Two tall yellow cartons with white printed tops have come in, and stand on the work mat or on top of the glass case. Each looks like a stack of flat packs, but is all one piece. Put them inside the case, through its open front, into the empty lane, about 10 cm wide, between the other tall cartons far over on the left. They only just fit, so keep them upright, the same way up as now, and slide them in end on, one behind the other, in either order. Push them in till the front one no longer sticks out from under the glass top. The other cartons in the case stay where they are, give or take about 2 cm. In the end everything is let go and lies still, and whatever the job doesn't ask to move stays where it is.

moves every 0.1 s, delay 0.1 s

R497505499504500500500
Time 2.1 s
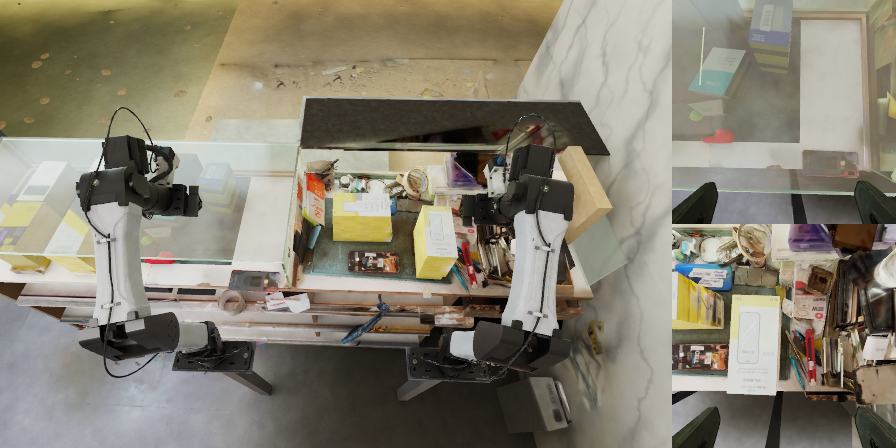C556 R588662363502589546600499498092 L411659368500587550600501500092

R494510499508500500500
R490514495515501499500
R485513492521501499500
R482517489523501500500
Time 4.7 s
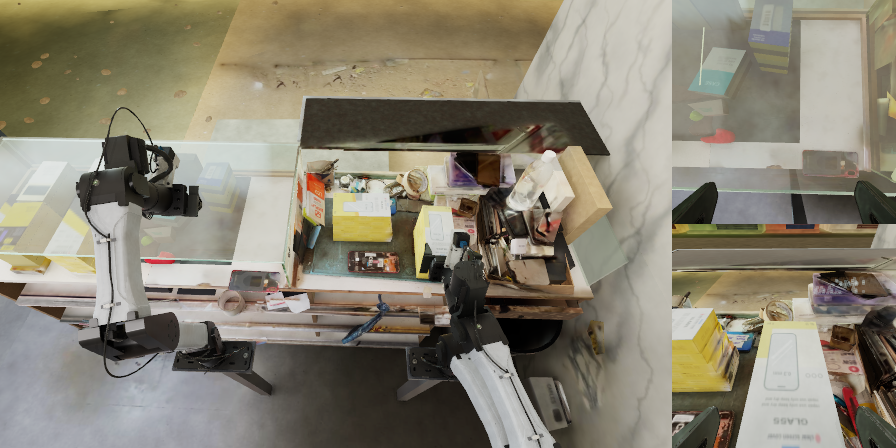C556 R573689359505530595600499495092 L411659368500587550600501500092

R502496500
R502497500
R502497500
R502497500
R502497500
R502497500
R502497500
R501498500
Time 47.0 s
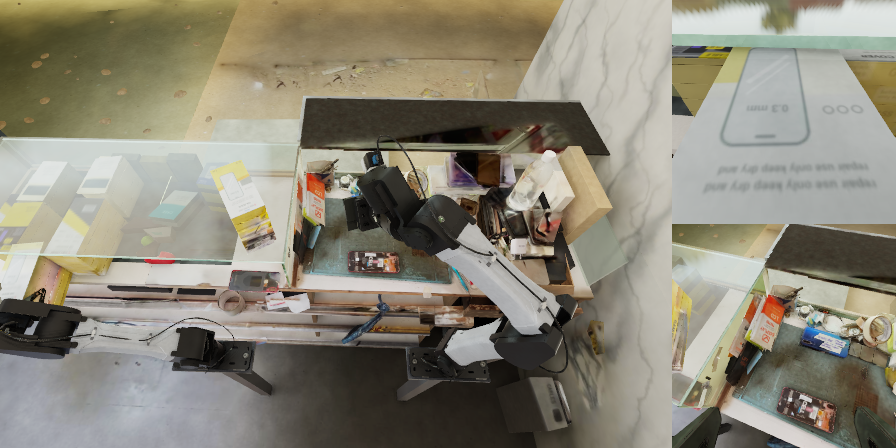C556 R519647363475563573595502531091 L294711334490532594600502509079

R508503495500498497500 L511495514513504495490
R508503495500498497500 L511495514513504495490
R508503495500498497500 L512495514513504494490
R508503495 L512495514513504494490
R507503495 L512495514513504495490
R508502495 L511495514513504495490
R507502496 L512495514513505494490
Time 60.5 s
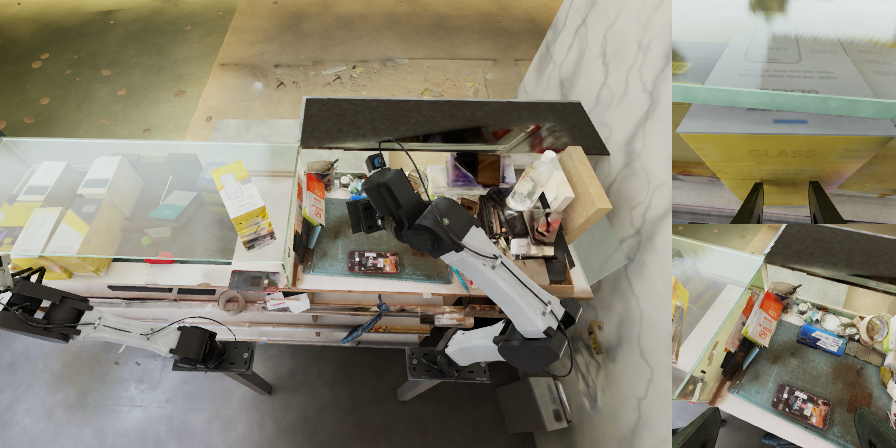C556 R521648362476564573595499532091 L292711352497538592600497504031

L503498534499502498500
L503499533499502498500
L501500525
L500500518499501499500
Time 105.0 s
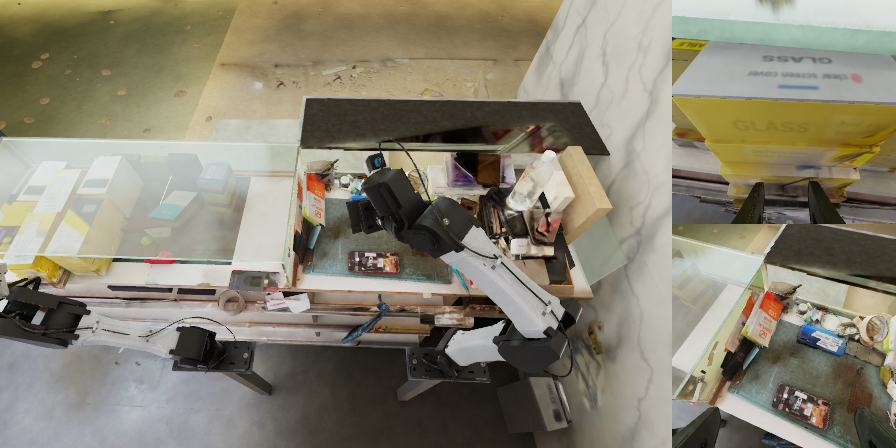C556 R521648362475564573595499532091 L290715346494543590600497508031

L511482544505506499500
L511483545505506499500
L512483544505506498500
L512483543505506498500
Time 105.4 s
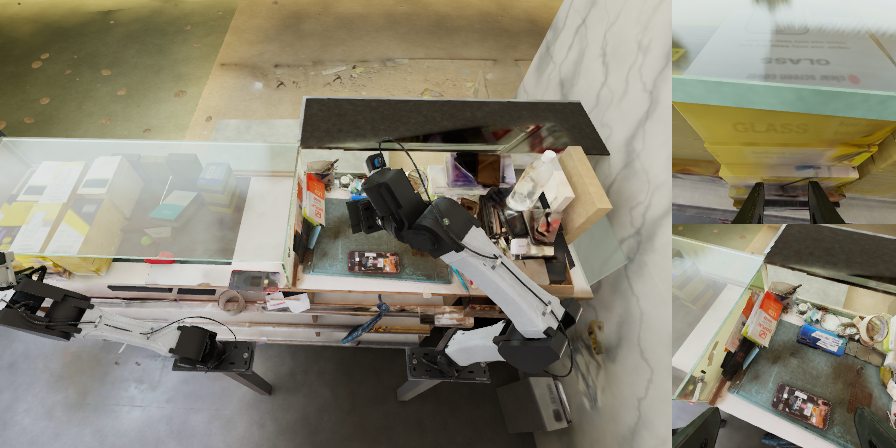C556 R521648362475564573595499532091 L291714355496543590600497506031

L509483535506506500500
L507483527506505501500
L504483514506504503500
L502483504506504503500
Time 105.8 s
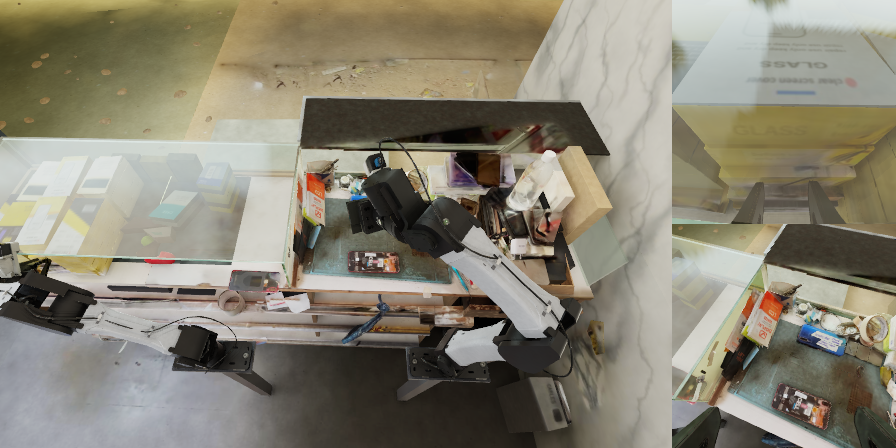C556 R521648362475564573595499532091 L291714359497543590600497505031

L501483493506503503500
L499482482506502504500
L498484474506501504500
L497484467506499504500
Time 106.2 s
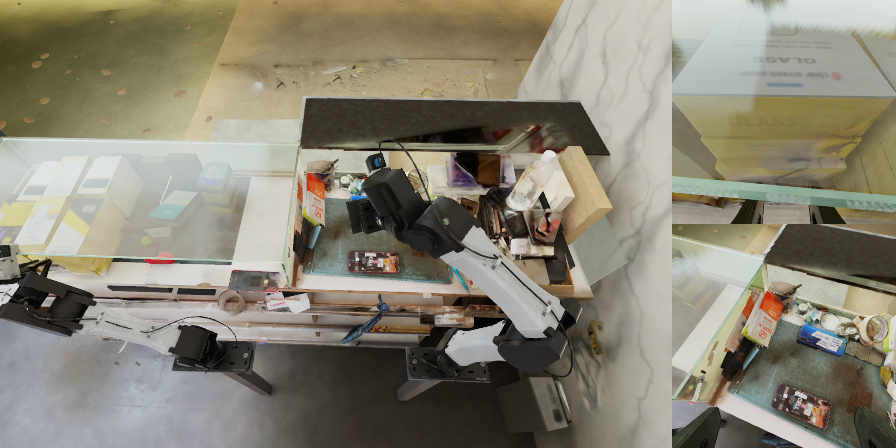C556 R521648362475564573595499532091 L292714357498543590600496505031

L497483478506500505500
L501483484506501504500
L505483487505501503500
L505483487505501503500
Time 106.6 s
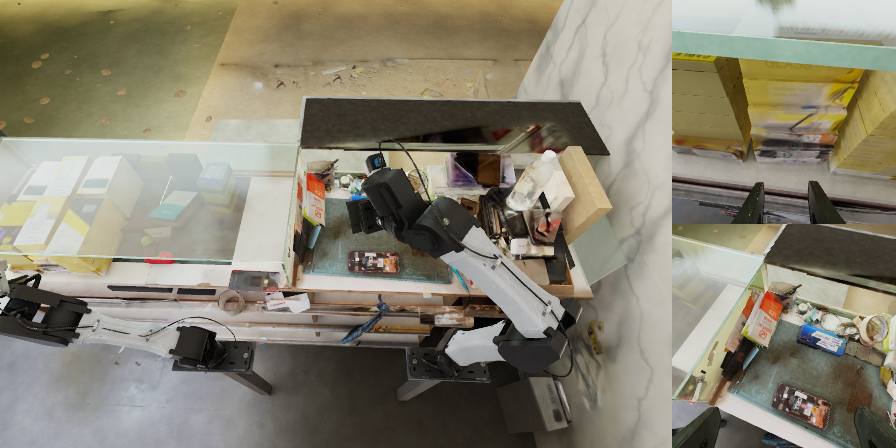C556 R521648362475564573595499532091 L290714346494543590600497508031

L505481490505501503500
L503477490505501504500
L505477492506501503500
L505476494506501503500
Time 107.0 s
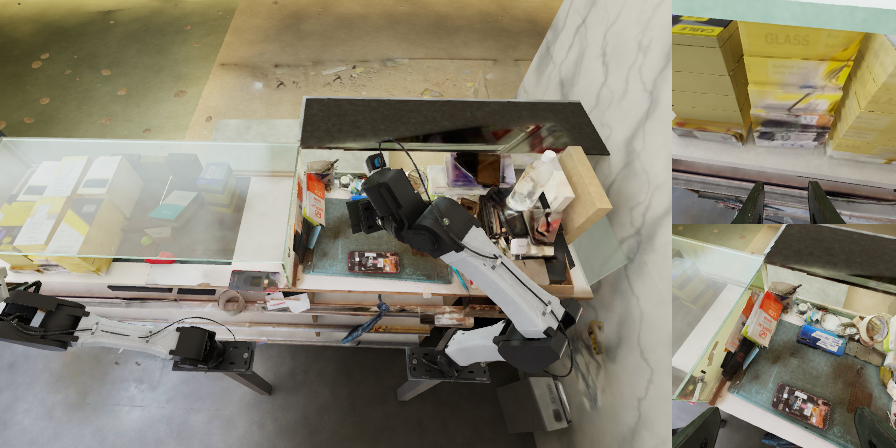C556 R521648362475564573595499532091 L291716341493543590599496510031

L505476494506501503500
L504474495505501503500
L504473495505501504500
L503473495505501504500
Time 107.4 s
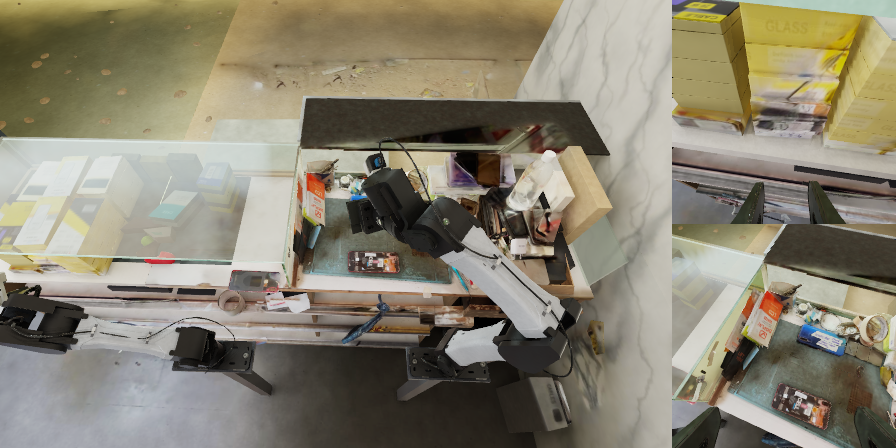C556 R521648362475564573595499532091 L292717339493543590599494510031

L503473498506501505500
L502472500506501505500
L502472503506501505500
L501472504505501505500
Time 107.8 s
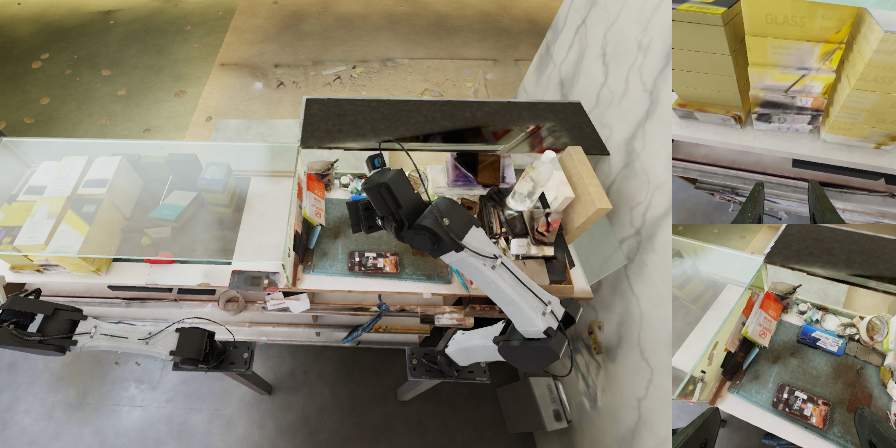C556 R521648362475564573595499532091 L292717337493543590599493511030

L501472504505501505500
L501472503505501505500
L501472503505501505500
L501473503505501504500
L502473503505501504500
L501473504505501504500
L501473503505501504500
L501473503505501504500
L501473503505501504500
L501473504505501505500
L501473504505501505500
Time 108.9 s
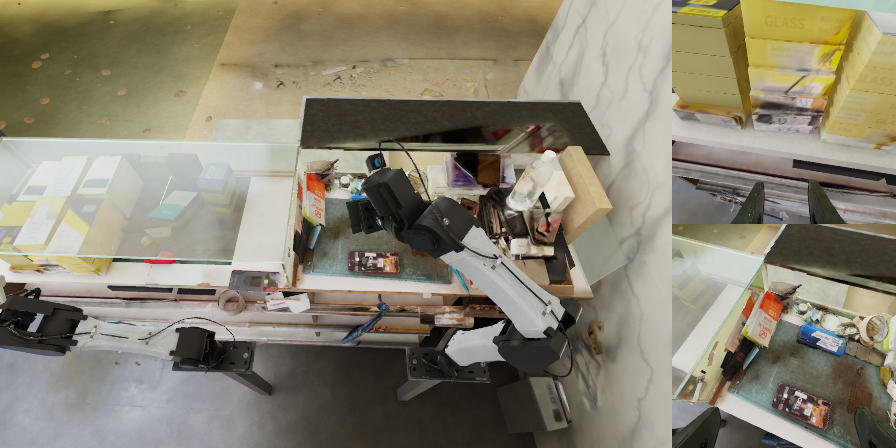C556 R521648362475564573595499532091 L292716337493543590599494511031

L502476503505501504500
L502481503504501502500
L502485503504501502500
L501485502504501502500
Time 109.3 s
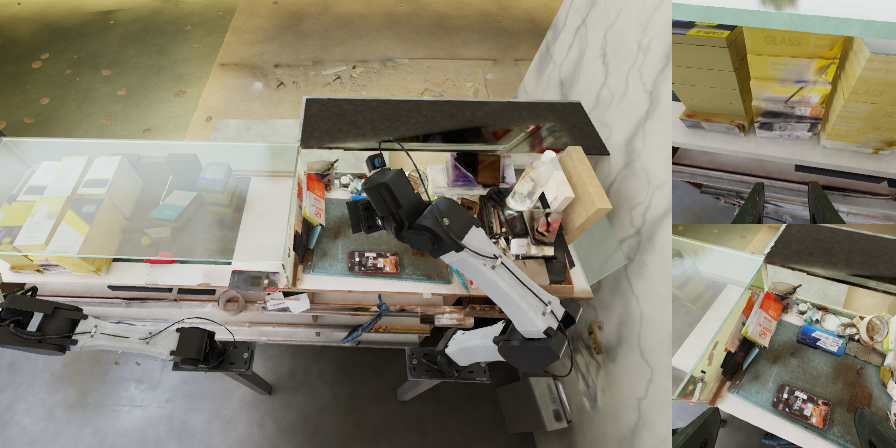C556 R521648362475564573595499532091 L292713337492541591599496511030

L502485503504501502500
L501485502504501502500
L502486502504501502500
L501486502503501502500
L501486502503501502500
L501486502503501502500
L506479495503498503540
L511472488503496503540
L516465481503493502540
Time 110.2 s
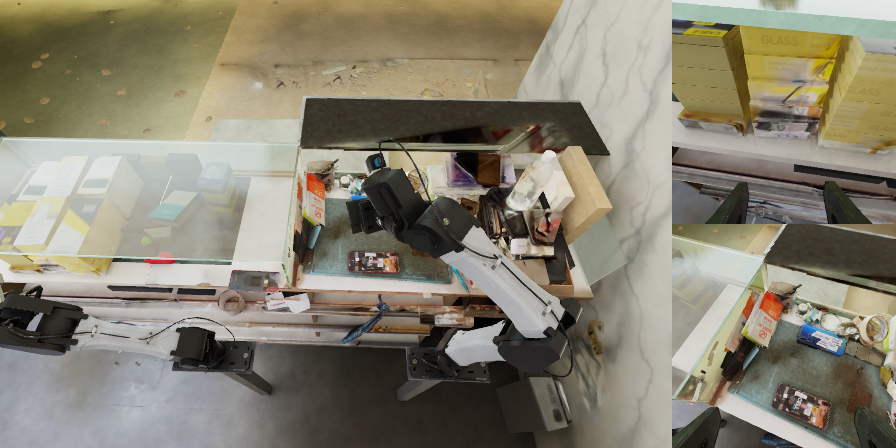C556 R521648362475564573595499532091 L294713336491541591599496512069

L517459477503492502523
L517463479503492500511
L515470483503493500500
L510481492503496499500
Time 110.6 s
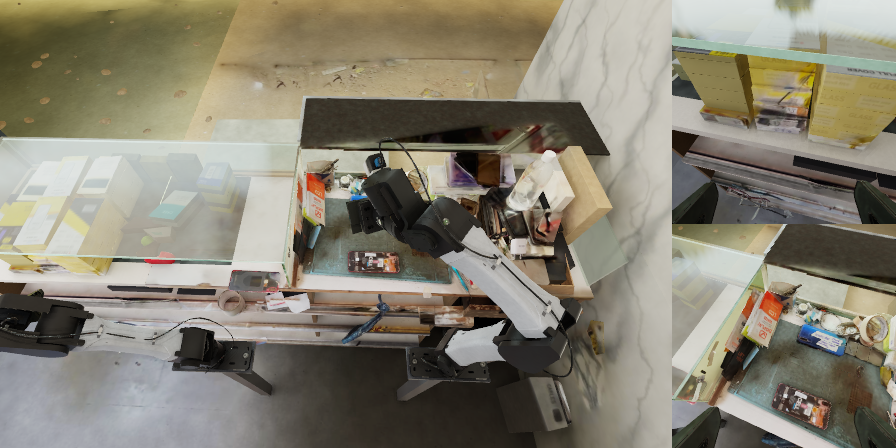C556 R521648362475564573595499532091 L299704329482540590598499520092

L506488498503498498500
L503491502
L503491502
L502490502
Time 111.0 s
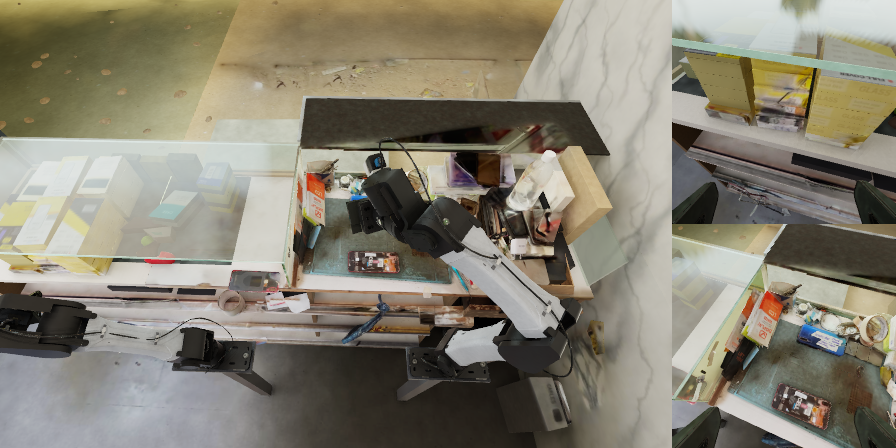C556 R521648362475564573595499532091 L300702327480540589597497522092

L502490502
L502490502
L502490502
L502490502
L502490502
L502491502
L501492502
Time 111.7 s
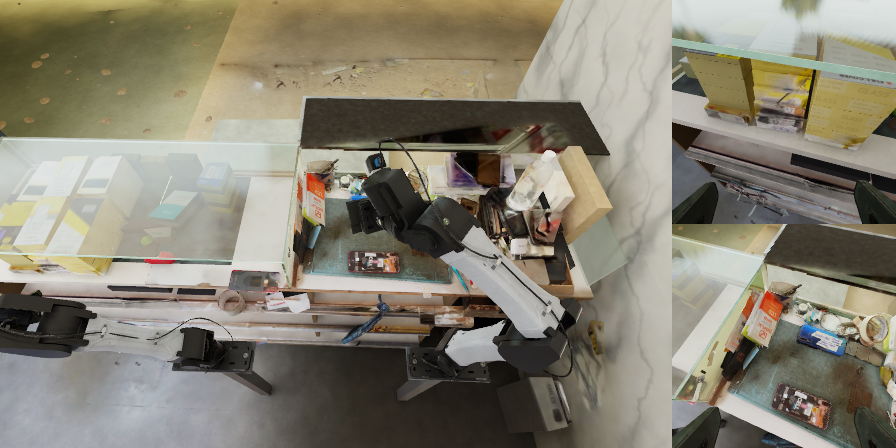C556 R521648362475564573595499532091 L300702327480540590597497523092

L501495501
L501497501
L501498501
L501498501
L501498501
L500498501
L500497501
L500497501
L500497501
L500497501
L500497501
L500497501
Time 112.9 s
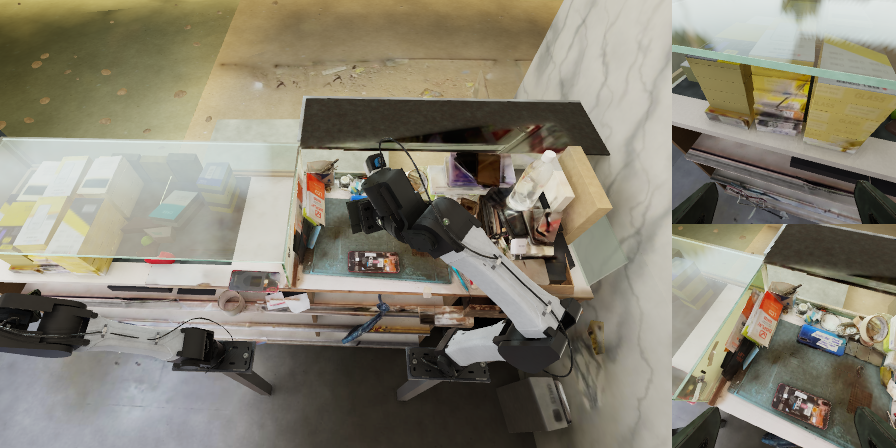C556 R521648362475564573595499532091 L300701327480539590597497523092

L500498501
hold
hold
hold
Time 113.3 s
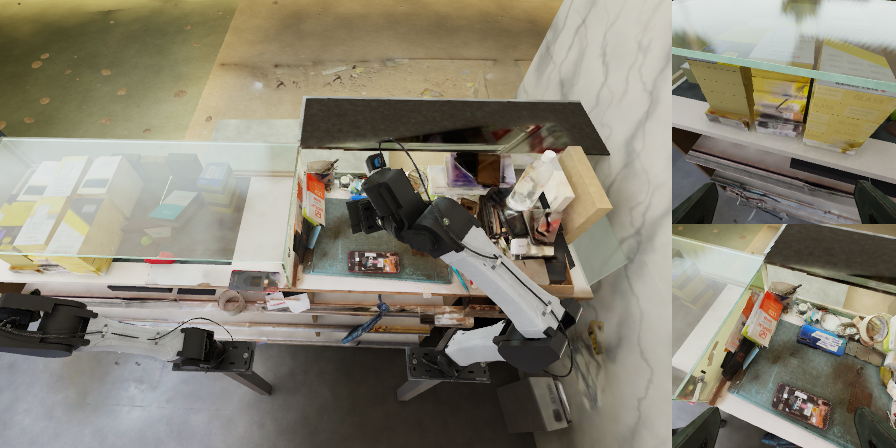C556 R521648362475564573595499532091 L300700328480538590597497523092

hold
hold
hold
hold
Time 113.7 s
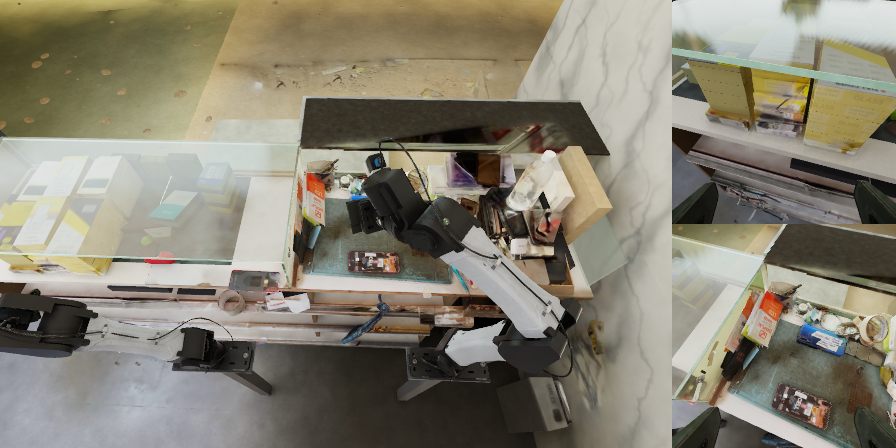C556 R521648362475564573595499532091 L300700328480538590597497523092

hold
hold
hold
hold
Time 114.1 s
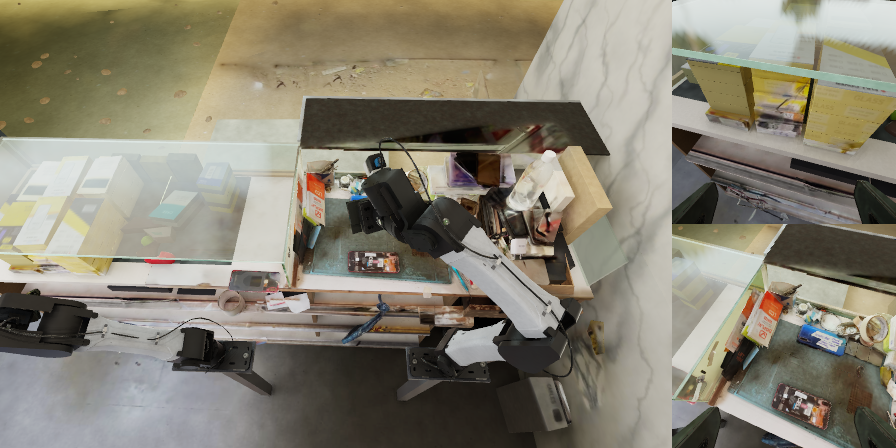C556 R521648362475564573595499532091 L300700328480538590597497523092

hold
hold
hold
hold
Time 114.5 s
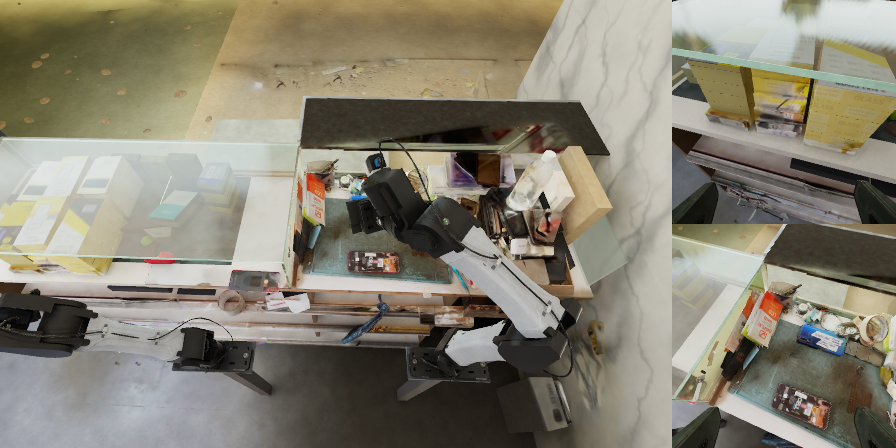C556 R521648362475564573595499532091 L300700328480538590597497523092

done
